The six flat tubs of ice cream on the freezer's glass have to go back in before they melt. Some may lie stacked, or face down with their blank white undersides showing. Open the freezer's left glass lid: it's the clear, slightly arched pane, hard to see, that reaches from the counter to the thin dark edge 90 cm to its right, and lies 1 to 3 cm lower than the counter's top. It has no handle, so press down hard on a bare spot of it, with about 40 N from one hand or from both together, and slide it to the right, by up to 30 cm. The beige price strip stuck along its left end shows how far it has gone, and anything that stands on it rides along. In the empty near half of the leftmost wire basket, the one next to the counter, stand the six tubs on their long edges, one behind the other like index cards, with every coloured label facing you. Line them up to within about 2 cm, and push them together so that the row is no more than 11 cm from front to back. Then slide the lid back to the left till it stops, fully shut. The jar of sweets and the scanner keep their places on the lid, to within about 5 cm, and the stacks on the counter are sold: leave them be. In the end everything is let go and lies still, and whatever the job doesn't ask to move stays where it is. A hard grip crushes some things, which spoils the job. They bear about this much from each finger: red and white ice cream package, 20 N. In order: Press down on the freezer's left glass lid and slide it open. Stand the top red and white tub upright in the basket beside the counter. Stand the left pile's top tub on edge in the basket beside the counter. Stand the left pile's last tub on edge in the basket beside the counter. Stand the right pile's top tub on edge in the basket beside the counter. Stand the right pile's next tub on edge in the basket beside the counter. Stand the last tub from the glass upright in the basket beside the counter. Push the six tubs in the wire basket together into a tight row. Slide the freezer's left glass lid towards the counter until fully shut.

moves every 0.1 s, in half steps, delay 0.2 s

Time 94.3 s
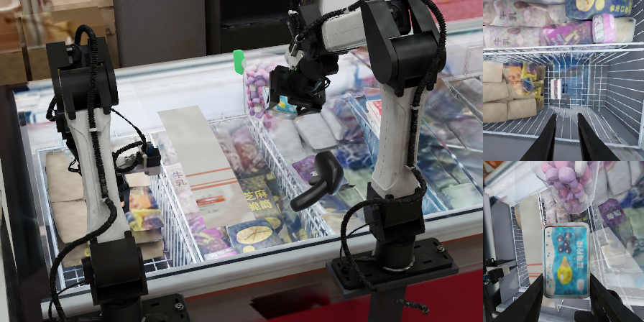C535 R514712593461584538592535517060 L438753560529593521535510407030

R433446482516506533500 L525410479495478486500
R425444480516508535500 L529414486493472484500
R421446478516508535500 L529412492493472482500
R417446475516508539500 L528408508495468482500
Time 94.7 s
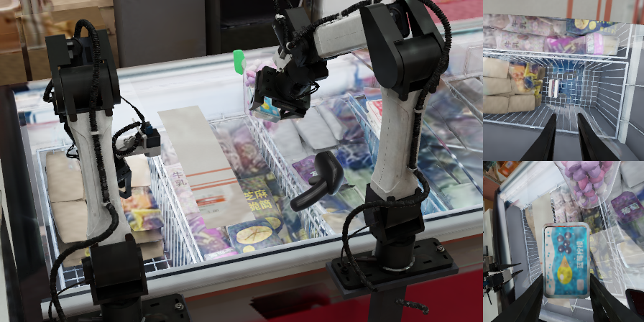C535 R505711588454580538589544514060 L440742557532592521543506410030

R419446478516512541500 L527408520497468482500
R427448480516512539500 L527418520497470482500
R423448480516512539500 L529420518495468480500
R423448480518514541500 L531416516493464478500
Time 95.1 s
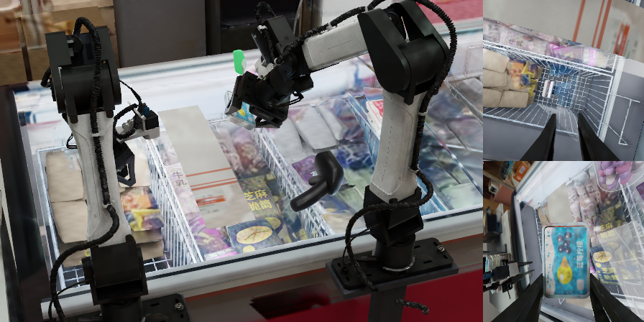C535 R493710581445575538583555511060 L442734557536591521556496417030

R439448489518514535500 L529422516497470482500
R437450484516514537500 L531418518495468482500
R431450484514516539500 L531412518493464480500
R445456489514512535500 L527420518497470482500
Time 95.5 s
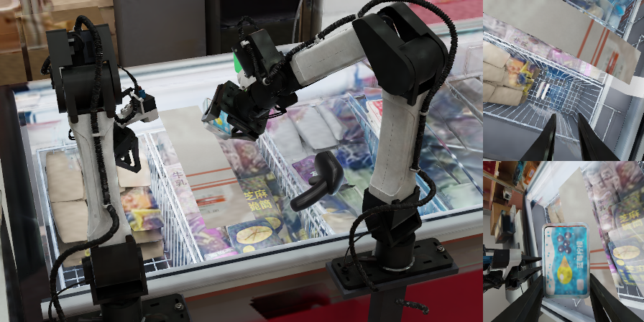C535 R482709575439568540576564508060 L445729559541589521568486428030

R445470479508510531500 L529420516495468480500
R447486475502510528500 L531418514491464477500
R461490484503510522500 L527424514497472482500
R461494480503506520500 L529420516495468482500
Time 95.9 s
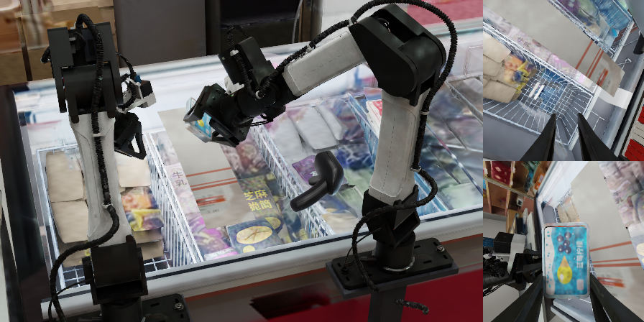C535 R474707570433561542569573505060 L448723560545587521577475441030

R467492486503508518500 L531420514493464480500
R474486495507506516500 L535410520491460475500
R482484499507504514500 L537402522491456473500
R494478508509504513500 L535400522491456473500
